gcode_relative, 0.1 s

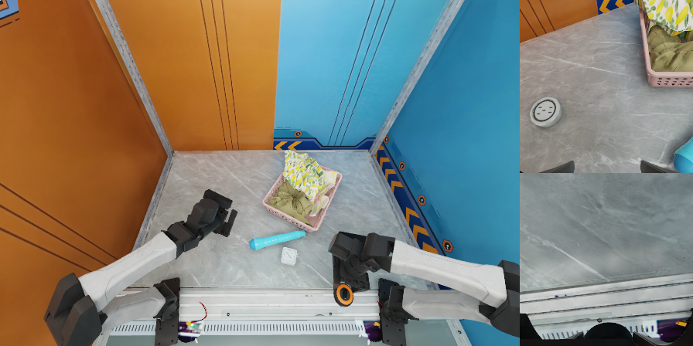R 50 -207 95, 2 6 -100, -17 -98 -6, 53. L 276 211 137, 73 -30 -61, -44 -89 -9, 74. Camera -107 62 879, 64 1 -77, 0 -100 -1

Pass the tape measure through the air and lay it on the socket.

T1 G91 G1 X5.7 Y7.9 Z1.4 A0.5 B-0.1 C-1.1 S11.8
T2 G91 G1 X-4.1 Y-3.9 Z2.7 A0.0 B-0.5 C0.3 S74.0
